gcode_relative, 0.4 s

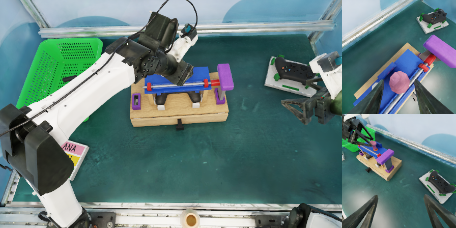R 306 -292 241, 64 51 -58, 62 -79 0, 91. L 424 4 202, 49 -43 -76, -67 -74 -1, 59. Camera 2 6 708, 47 5 -88, 2 -100 -5

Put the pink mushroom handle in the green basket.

T2 G91 G1 X0.5 Y0.0 Z0.3 A0.0 B0.0 C0.0 S58.9
